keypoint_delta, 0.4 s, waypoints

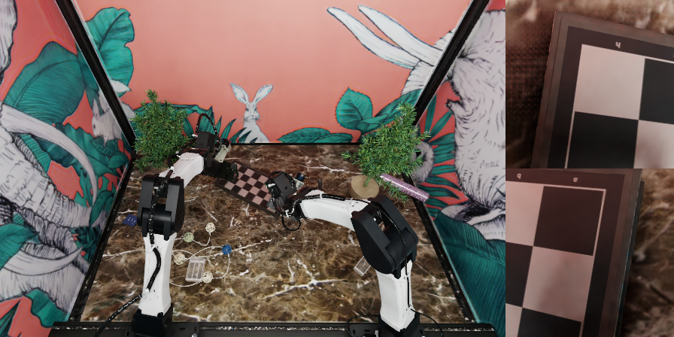R 106 834 524, 0 83 56, 90 24 -37, 66. L -106 833 664, 37 83 40, 89 -20 -40, 92. Camera 880, 0 77 64, 100 0 0

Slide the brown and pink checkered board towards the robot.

R496522505499499497491499503 L509521496502500504492499505
